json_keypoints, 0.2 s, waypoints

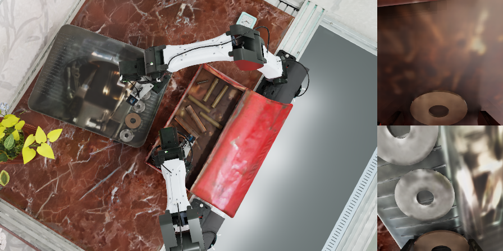R 361 -60 103, 18 2 -98, 98 -10 18, 51. L 151 152 17, -1 10 -99, -100 5 1, 70. Camera 102 123 1292, 6 -10 -99, -86 -51 0
{"right": {"points": [339.4, -62.2, 221.3, 326.9, -56.1, 97.0, 396.0, -63.2, 109.8]}, "left": {"points": [152.5, 138.9, 135.9, 106.3, 153.7, 17.2, 196.6, 149.4, 15.9]}}

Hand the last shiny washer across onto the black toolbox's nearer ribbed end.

{"right": {"points": [339.5, -61.1, 221.1, 333.0, -55.4, 97.8, 390.9, -61.4, 108.7]}, "left": {"points": [153.5, 137.2, 133.1, 108.4, 149.8, 13.7, 198.7, 146.0, 13.5]}}
